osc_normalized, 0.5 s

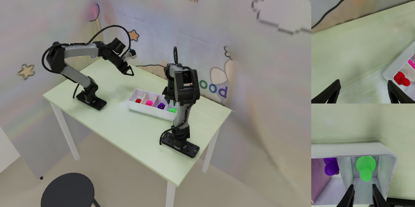R 179 -155 87, 1 1 -100, 18 -98 -1, 31. L 228 173 147, 45 -39 -80, -49 -86 14, 76. Camera -690 -594 1057, 60 38 -71, 53 -85 0

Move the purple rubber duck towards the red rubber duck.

[0.018, 0.277, 0.149, -0.049, -0.005, -0.009, 0.21, 0.000, 0.000, 0.000, 0.000, 0.000, 0.000, -0.63]
